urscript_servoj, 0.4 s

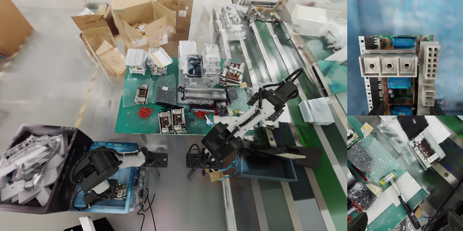R joints -53 76 79 -59 -6 -9, 215 -410 239, 41 -38 -83, -68 -74 0, 94. L joints 130 116 34 0 8 40, -151 375 -117, 1 20 -98, 100 -2 0, 51. Camera -185 36 905, 46 -1 -89, 2 -100 2
servoj([-0.9168, 1.3332, 1.3719, -1.0289, -0.1017, -0.1493]) # right
rq_move(1) # right
servoj([2.2615, 2.0165, 0.5937, 0.0024, 0.1316, 0.6940]) # left
rq_move(116) # left

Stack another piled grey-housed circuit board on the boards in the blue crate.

rq_move(0) # right
servoj([2.2614, 2.0688, 0.5827, 0.0745, 0.1312, 0.6938]) # left
rq_move(228) # left
